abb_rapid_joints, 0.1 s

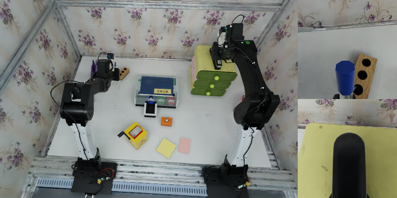R joints 4 119 126 -55 0 0, 541 -265 259, 67 4 -74, 7 -100 0, 24. L joints -1 114 68 15 4 3, 545 283 103, 85 -8 -51, -10 -100 0, 10. Camera -157 49 885, 54 2 -84, 5 -100 1
T_ROB_R: MoveAbsJ [3.9,119.3,126.1,-55.4,0.4,0.2], vmax, fine, tool0;
T_ROB_R: g_MoveTo 24.2;
T_ROB_L: MoveAbsJ [-0.8,113.6,67.9,14.7,3.5,2.9], vmax, fine, tool0;
T_ROB_L: g_MoveTo 10.2;

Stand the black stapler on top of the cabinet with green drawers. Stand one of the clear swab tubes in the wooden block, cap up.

T_ROB_R: MoveAbsJ [3.9,119.3,126.1,-55.4,0.4,0.1], vmax, fine, tool0;
T_ROB_R: g_MoveTo 0.0;
T_ROB_L: MoveAbsJ [-0.9,113.5,68.2,15.2,3.4,3.0], vmax, fine, tool0;
T_ROB_L: g_MoveTo 0.0;
